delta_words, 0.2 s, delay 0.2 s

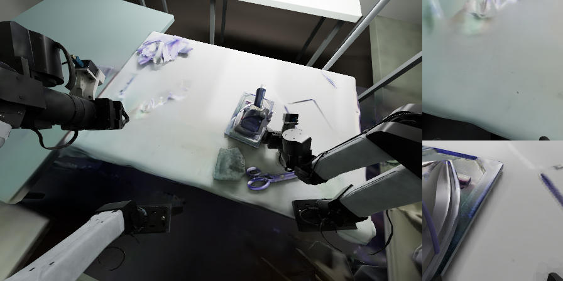R 283 547 286, 3 49 87, 100 1 -4, 78. L -261 347 209, -2 91 41, 100 0 5, 70. Camera 562, 2 92 39, 100 -2 0

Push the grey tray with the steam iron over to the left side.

R left 43 up 10 near 5 ccw 1 tipleft 1 open 2 L right 0 close 1
